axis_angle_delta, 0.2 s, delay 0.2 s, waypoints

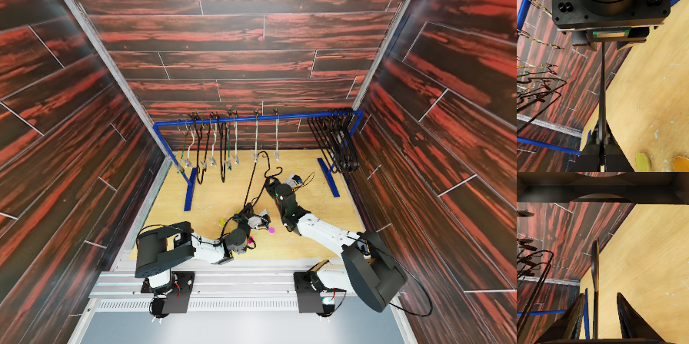R 380 -129 185, 94 22 -28, -13 -52 -84, 45. L 276 -21 147, 98 -17 -1, -10 -50 -86, 2. Camera -47 -63 796, 62 0 -79, -1 -100 0

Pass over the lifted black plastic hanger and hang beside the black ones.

right position: 3.2 1.4 -0.6; rotation: 0.98 0.17 -0.09 1.7; gripper: 4.1
left position: 0.1 -0.1 0.0; rotation: 0.61 0.62 0.50 0.4; gripper: 0.0
